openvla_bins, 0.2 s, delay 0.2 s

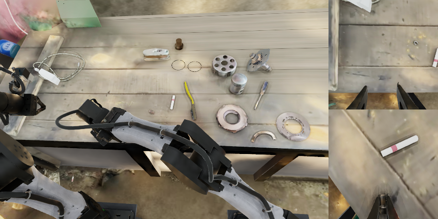R -211 77 770, -32 14 94, 68 -66 33, 8. L -437 -7 714, 12 9 99, 99 0 -12, 40. Camera 700, -9 -49 -86

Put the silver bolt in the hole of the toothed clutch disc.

147 115 101 128 133 134 0 128 128 128 128 128 128 111
